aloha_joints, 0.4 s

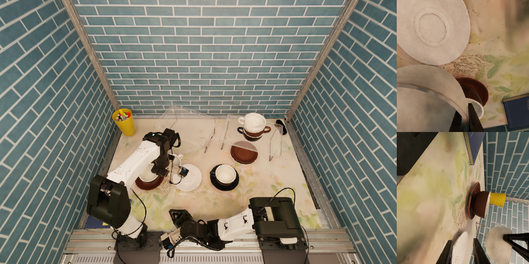R joints 90 112 49 34 35 -73, 95 165 74, 57 72 -40, 25 32 91, 27. L joints -22 90 75 -75 -1 89, 255 205 142, 1 2 -100, -93 36 -1, 7. Camera -132 57 892, 65 -1 -76, -1 -100 0
[-0.387, 1.575, 1.314, -1.308, -0.020, 1.550, 0.08, 1.577, 1.959, 0.856, 0.585, 0.606, -1.266, 0.29]

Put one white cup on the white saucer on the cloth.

[-0.551, 1.653, 1.263, -1.130, 0.003, 1.516, 0.00, 1.577, 1.959, 0.856, 0.585, 0.606, -1.266, 0.29]
